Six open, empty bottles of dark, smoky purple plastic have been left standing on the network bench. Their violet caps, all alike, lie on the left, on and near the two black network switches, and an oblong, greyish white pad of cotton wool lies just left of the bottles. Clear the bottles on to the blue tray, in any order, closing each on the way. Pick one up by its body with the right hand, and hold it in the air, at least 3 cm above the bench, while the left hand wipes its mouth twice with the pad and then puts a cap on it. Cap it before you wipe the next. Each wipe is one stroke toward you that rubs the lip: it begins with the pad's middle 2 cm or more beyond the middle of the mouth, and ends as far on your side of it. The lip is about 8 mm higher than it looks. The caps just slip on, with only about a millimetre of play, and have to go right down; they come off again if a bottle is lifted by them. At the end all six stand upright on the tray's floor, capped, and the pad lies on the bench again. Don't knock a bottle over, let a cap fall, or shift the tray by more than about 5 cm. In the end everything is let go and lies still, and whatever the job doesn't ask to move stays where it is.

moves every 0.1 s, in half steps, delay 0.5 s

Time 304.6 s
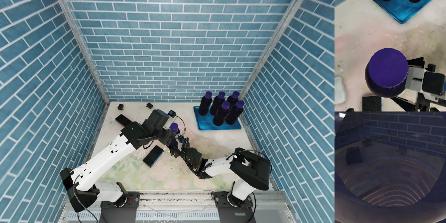C549 R515685353448514584585499553073 L507648341545574551576499435072

R580512555495536498490 L452488461503496503500
R576510556496536498490 L462494477502494505500
R575510557496536500490 L474498489502494505500
R575516557494536499490 L479496493503496503500
R576524556491536496490 L481496494503496503500
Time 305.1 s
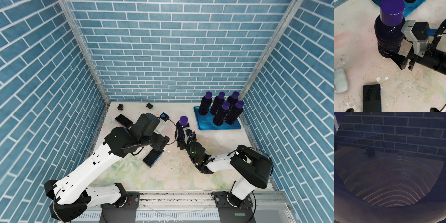C549 R529686365468514594595499533073 L500642332547572551575497434072

R577530554489536495490 L481494494504496502500
R578532550489536495490 L483492495
R581534549491536496490 L486492496
R581536549491536496490 L493494497
R581536549490536498490
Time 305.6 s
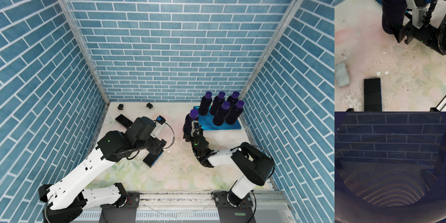C549 R544683376489512599599500511073 L497642328547572551576498435072

R578534550490536498490
R576534551490534498490
R572538554490532498490
R572544556488530497490
R565552555488528497490
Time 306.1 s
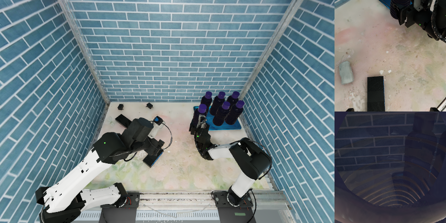C549 R558683387510512599599500490073 L494641328545571553577499436072

R557556549488524497490
R541554536488518497490
R530560522487514499490
R520560513489510500490
R517562510491508500490
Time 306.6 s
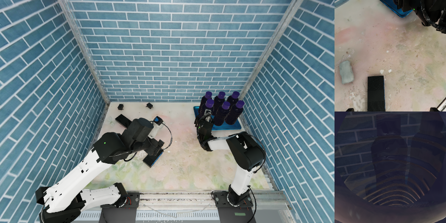C549 R572684399529512595595501470073 L494641328545572553577499436072

R519558506492508499490
R517544505496508500490
R514534504497506501490
R510532502499506502490
R510536502497506501490
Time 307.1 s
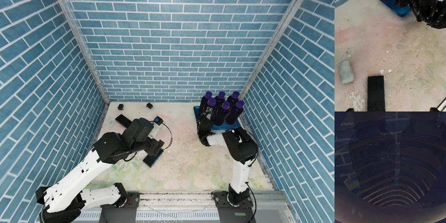C549 R577690406537514592593500463073 L494641328545572553577499436072

R511540500496506500490
R511538500496506500490
R512530499497506501490
R512526499497506501490
R512524499497506501490
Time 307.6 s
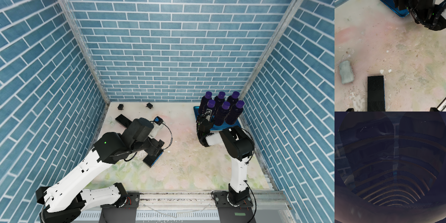C549 R578695407538515591592499462073 L494641328545572553577499436072

R512526499496506500490
R512526499496506500490
R510524498494504499490
R507514499
R503506499
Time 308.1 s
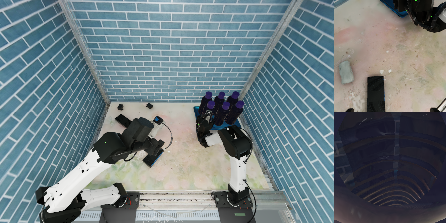C549 R578697407538514591592499462073 L494641328545572553577499436072

R501506498
R501506498
R500504500
hold
hold
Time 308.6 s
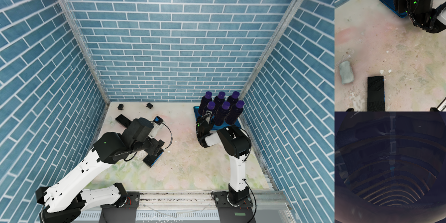C549 R579700407540516590592499460073 L494641328545572553577499436072

hold
hold
R500500500500500500522
R500498500500500500522
R495494487500500500519
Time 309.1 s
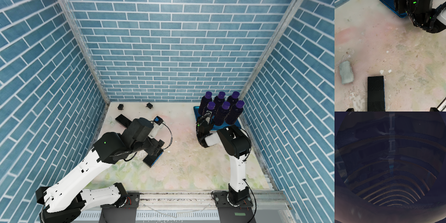C549 R580700407540517590591498460073 L494641328545572553577499436072

R487488475
R481480459497500501500
R480470445495500502500
R471454437491500505500
R474450431488500508500
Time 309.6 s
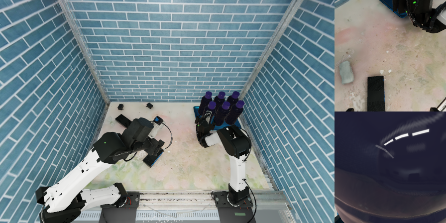C549 R580700407540517590591498460093 L494641328545572553577499436072

R474452425482502507500
R477460420475502507500
R488488438477502503500
R499512458479502497500
R506528476485504495500
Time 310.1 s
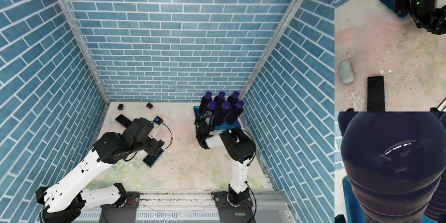C549 R576695401540519590592499460093 L494641328545572553577499436072

R505524483489502495500
R504514486493502497500
R502510490
R502508490
R499502493
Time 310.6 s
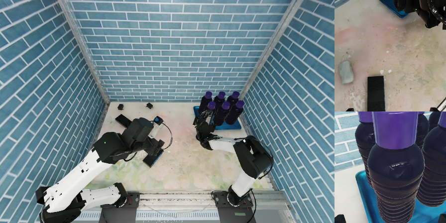C549 R572685392538527589592502460093 L494641328545572553577499436072

R498500495
R500500496
hold
hold
R500494500
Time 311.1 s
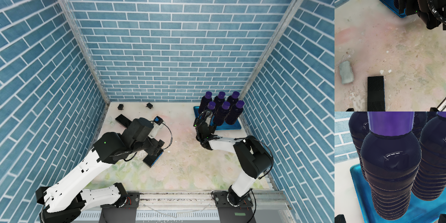C549 R573688390539530587591498459093 L494641328545572553577499436072

R500492500
R500494500
hold
hold
hold
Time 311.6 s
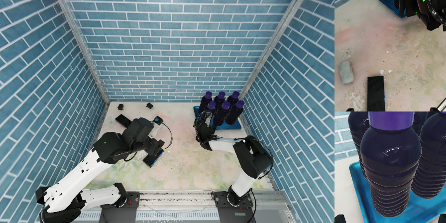C549 R573689390539531587591497459093 L494641328545572553577499436072

hold
hold
hold
hold
hold
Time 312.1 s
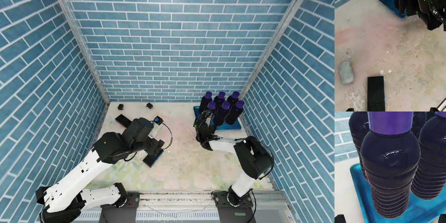C549 R573688390539530587591498459093 L494641328545571553577499436072

hold
hold
hold
hold
hold
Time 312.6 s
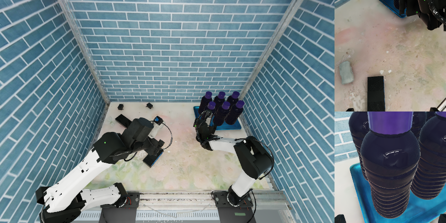C549 R573688390539530587591498459093 L494641328545571553577499436072

hold
hold
hold
hold
hold
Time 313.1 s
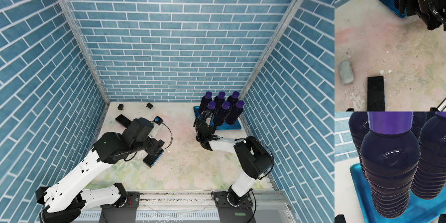C549 R573688390539530587591498459093 L494641328545571553577499436072

done
